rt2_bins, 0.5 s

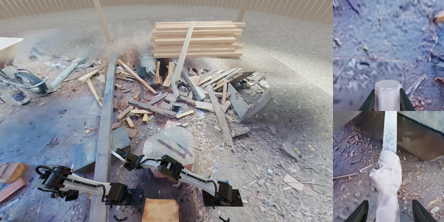R 250 348 120, 25 58 -77, 88 -47 -8, 60. L 34 705 90, -11 41 -91, 96 27 0, 30. Camera -107 22 1157, 66 2 -75, 1 -100 -2

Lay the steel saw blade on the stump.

0 128 128 128 128 128 128 93 128 129 129 129 127 129 255
